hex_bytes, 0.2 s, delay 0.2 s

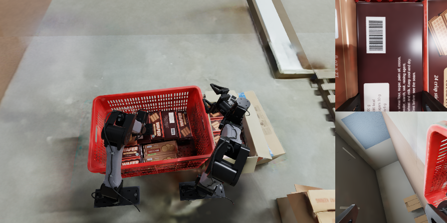R 190 772 510, -54 12 83, -27 91 -31, 92. L -169 1114 461, -2 94 35, 99 -2 11, 80. Camera 1294, -1 88 47, 100 1 0

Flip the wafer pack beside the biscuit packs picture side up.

8008008008008008000007F97FD80A800800800221
